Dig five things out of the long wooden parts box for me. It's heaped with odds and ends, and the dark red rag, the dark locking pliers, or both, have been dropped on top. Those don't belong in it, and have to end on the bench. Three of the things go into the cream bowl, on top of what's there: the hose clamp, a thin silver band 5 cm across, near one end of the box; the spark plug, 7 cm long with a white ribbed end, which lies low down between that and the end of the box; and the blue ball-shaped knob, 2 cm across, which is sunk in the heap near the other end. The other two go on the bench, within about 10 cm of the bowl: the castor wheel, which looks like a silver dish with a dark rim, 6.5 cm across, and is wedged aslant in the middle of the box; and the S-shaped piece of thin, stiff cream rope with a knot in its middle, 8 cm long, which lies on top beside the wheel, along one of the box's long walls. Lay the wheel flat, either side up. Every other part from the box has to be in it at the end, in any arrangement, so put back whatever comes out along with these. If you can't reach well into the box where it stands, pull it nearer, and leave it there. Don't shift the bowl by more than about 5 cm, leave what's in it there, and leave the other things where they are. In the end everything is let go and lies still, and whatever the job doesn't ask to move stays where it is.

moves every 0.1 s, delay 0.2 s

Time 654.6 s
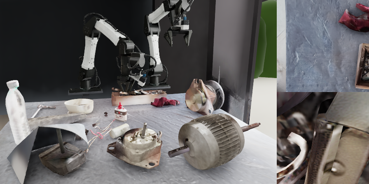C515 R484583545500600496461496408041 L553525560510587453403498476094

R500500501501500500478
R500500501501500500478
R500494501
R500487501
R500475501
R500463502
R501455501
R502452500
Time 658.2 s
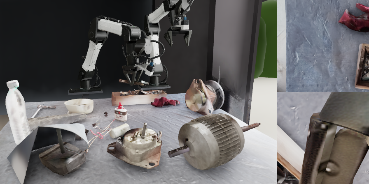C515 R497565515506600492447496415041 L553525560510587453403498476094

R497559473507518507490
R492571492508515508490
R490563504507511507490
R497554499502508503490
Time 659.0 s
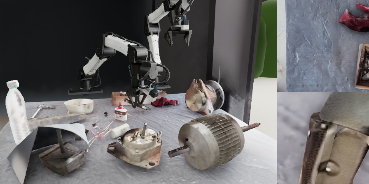C515 R498590502500600497433498425041 L553525560510587453403498476094

R498517499500504501490
R497516500501504502490
R496516501501504502490
R496516502502504502490
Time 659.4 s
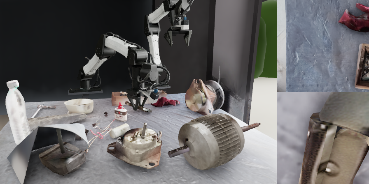C515 R499591501501600496433497426041 L553525560510587453403498476094

R495515502502503502514
R495515503502502503513
R495513502502501503511
R495512502502501503500
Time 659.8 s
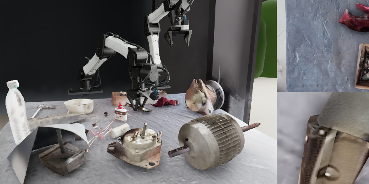C515 R499592501502600496431498427053 L553525560510587453403498476094

R494512502502500503500
R494512502502500503500
R495511502502500503500
R495511502502500503500
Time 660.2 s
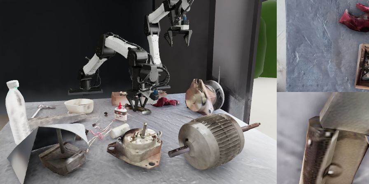C515 R499592501502600496431498428053 L553525560510587453403498476094

R495511502502500503500
R495511502502500503500
R495511502502500503500
R495511502502500503500
R495511501
R496511501
R496511501
R496511501
R496511501
R496511501
R496511501
R495496501
R496480501
R494455505501507502500
R492430510501513502500
R480425533501523502508
R469432556501529502508
R457452579503532503508
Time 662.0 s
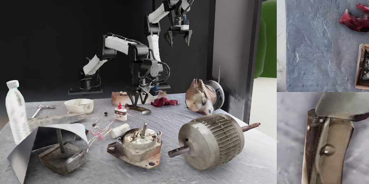C515 R500581500502600495424498436057 L553525560510587453403498476094

R468456576496532498500
R483462562490528494505
R489469552490526493500
R495475535491522493500
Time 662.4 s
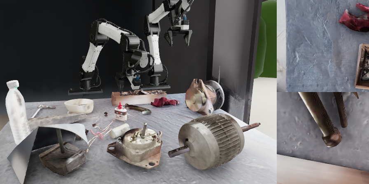C515 R480574528491599505408493461065 L553525560510587453403498476094

R497479526492518494500
R502480513493511494500
R504480505494506494500
R506479500494502495500
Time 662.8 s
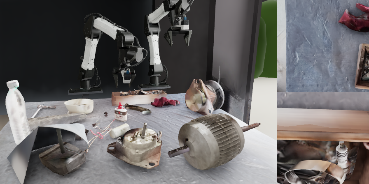C515 R476573539492600503402493480066 L553525560510587453403498476094

R505479500495500495500
R504479501495499495500
R504479501495499495500
R504481501495499496500
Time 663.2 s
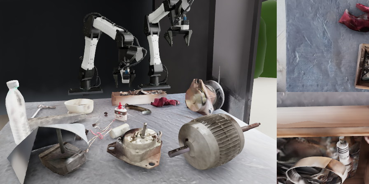C515 R476573538493600502402493483066 L553525560510587453403498476094

R503487501497499498500
R501494500
R500498499
R500498498
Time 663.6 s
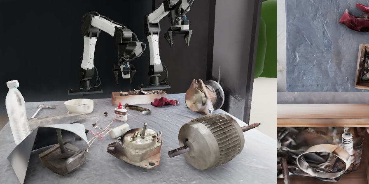C515 R477568539497600498402497482066 L553525560510587453403498476094

R500498499
hold
R498501501
R497501502
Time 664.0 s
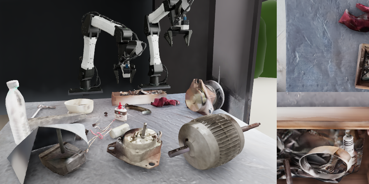C515 R478567538498600497402497482066 L553525560510587453403498476094

R498501501
R499502501
hold
R500502500
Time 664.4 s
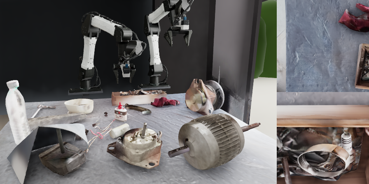C515 R477567539497600497402496482066 L553525560510587453403498476094

R500502500
R500515500
R501527500
R501537501
R503543500
R506538498
R507531496498500497500
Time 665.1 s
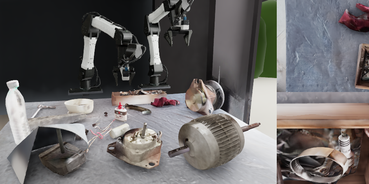C515 R476574540494600499402494482066 L553525560510587453403498476094

R507527496498500497500
R506526497498500497500
R505522498
R503517499
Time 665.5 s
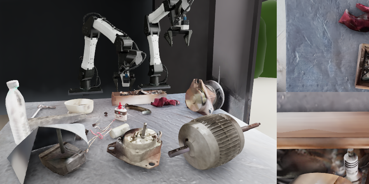C515 R477580539495600498402495482066 L553525560510587453403498476094

R504512499
R503511499
R502511500
R501511500
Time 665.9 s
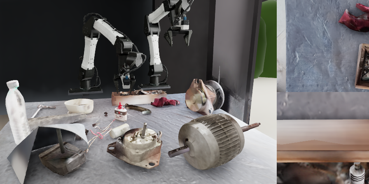C515 R477581539496600498402496482066 L553525560510587453403498476094

R501510501
R501506501
R502503500
hold
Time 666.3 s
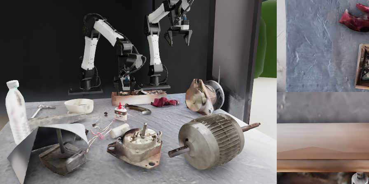C515 R477584539496600498402496482066 L553525560510587453403498476094

hold
hold
hold
hold
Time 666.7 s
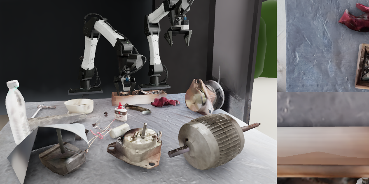C515 R478584539497600497402497482066 L553525560510587453403498476094

R499500501501500501468
R499500501501500501468
R499499501500500501482
R499499501500500500483
R499499501500500501483
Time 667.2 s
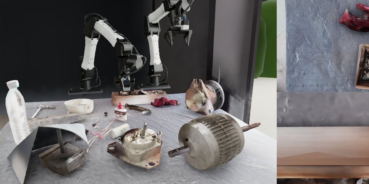C515 R478584539497600497402497482053 L553525560510587453403498476094

R499493501
R499486501
R499475501
R499464500
R500459499
R499457500
R496466501
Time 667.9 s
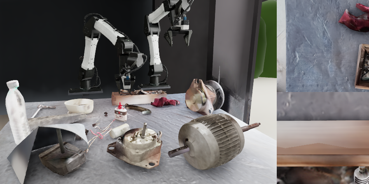C515 R479579539496600498402496482053 L553525560510587453403498476094

R496474502
R496479502
R498480500
R499481499498500497490
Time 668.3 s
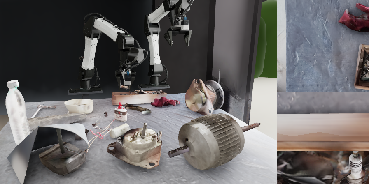C515 R478576539494600500402494482053 L553525560510587453403498476094

R500481498497500496490
R501482498497500496490
R500487498498500498490
R500495498
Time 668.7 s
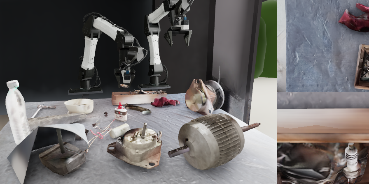C515 R478572539496600498402495482053 L553525560510587453403498476094

hold
R498503500
R499503499
R499503499
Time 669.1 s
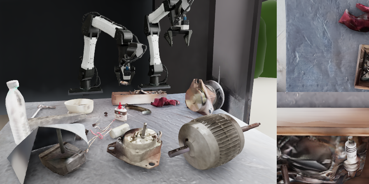C515 R478570539497600497402496482053 L553525560510587453403498476094

R499503499
R499503500
R499503500
R500503500
R499503500
R499503500
R488502490
R477501481
R458500467501501500490
R444499458
R436497454500499500490
R436494455500497499490
R437492455500495499490
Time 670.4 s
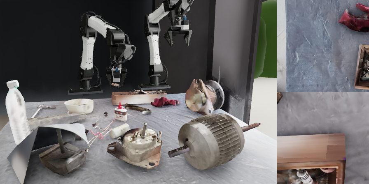C515 R462571525496600498401496490053 L553525560510587453403498476094

R439491454500494499490
R441495450499494499490
R442504451501494500490
R452522461502494500490
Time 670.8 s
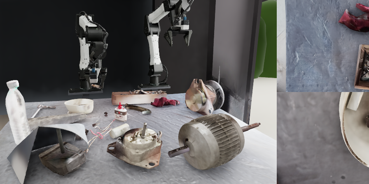C515 R440568508497600496400497493053 L553525560510587453403498476094

R463535469502494500490
R481540482501494499490
R494539484498495499490
R501534489497496499490
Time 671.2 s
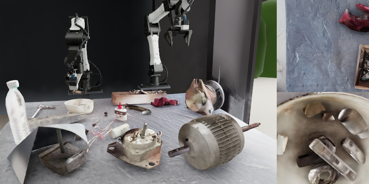C515 R425576499496600501400496494053 L553525560510587453403498476094

R502530491497497499490
R502522491497498499490
R502515492497498499490
R502511493497498499490
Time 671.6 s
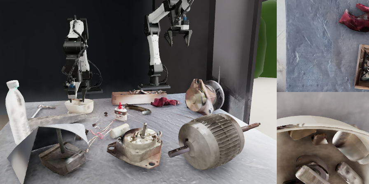C515 R425583498496600501400496492053 L553525560510587453403498476094

R501510495
R501509496
R501508496
R501507496499498499514
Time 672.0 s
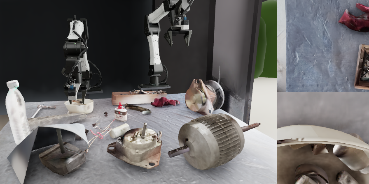C515 R425584498497600499400497491053 L553525560510587453403498476094

R501506498500499499513
R501504499500499499510
R502502500
hold
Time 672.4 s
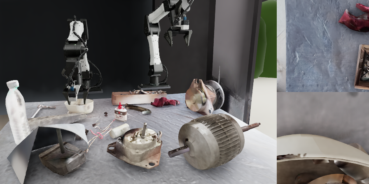C515 R425585496497600498401497490064 L553525560510587453403498476094

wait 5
R500485501
R501470501
R514454514500496500490
R527441526498492500490
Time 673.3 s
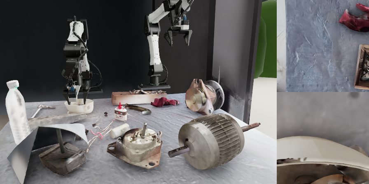C515 R425585497497600498401497489064 L553525560510587453403498476094

R543449547498490501487
R555458559497491501493
R556476569498493501489
R553489569500496501493
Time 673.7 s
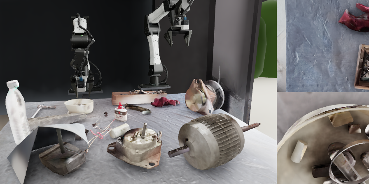C515 R438573505498600494403497477048 L553525560510587453403498476094

R551493564498499501489
R552491557496500501493
R547490548494501500491
R542490540493502499495
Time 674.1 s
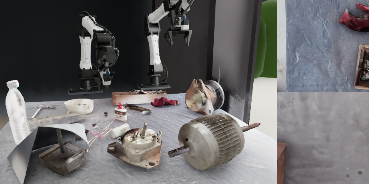C515 R457574528496600498407496465035 L553525560510587453403498476094

R529490529493504498495
R522489521493505498500
R512488509493506498500
R505487501494506498500
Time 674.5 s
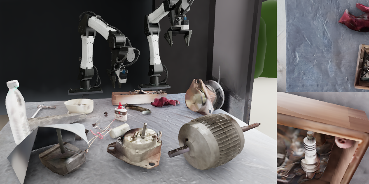C515 R470574541495600497408494460028 L553525560510587453403498476094

R501487497494505498500
R500487496495504497500
R500487496495504497500
R500487497495503497500
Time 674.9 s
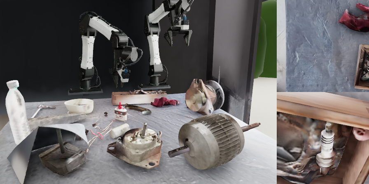C515 R471574542494600496408493462028 L553525560510587453403498476094

R500489497495503498500
R500492498497502499500
R500497499
hold
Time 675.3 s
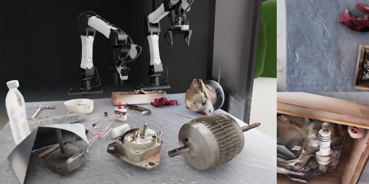C515 R471571541496600492406494466028 L553525560510587453403498476094

hold
hold
R501513501
R501527501
R500538501
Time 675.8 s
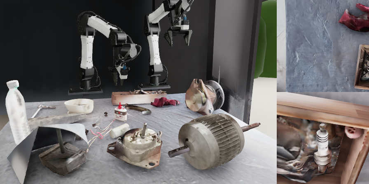C515 R471571541496600492406494466028 L553525560510587453403498476094

R500544501500499500500
R503539498
R504535497
R504530497
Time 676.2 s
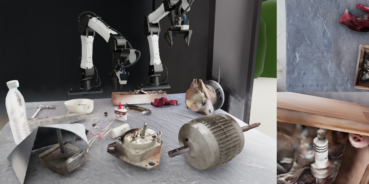C515 R470580542497600491406494466028 L553525560510587453403498476094

R503529498
R501524500
R500519501
R500514501
